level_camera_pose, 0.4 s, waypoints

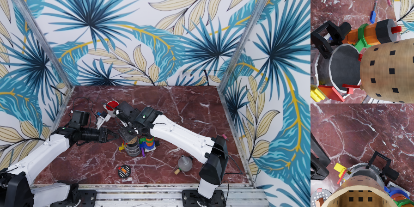R -111 650 351, -34 88 34, 73 1 69, 65. L -183 708 348, 86 48 15, 51 -81 -30, 23. Camera 883, 1 78 62, 100 -1 0
R472662338466588534573501569065 L454677337586548515551419470023

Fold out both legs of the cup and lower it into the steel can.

R472662339467587536574500568051 L454677337586549515551419470024
